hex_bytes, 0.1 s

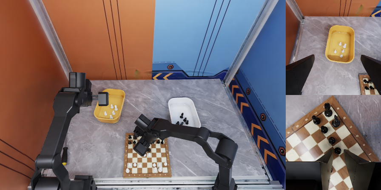R 9 831 374, -27 94 19, 57 0 82, 20. L -245 596 482, 0 76 65, 100 -1 1, 86. Camera 878, 0 76 65, 100 0 0

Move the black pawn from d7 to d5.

7F17F981E800800800C1880080080080080080000B
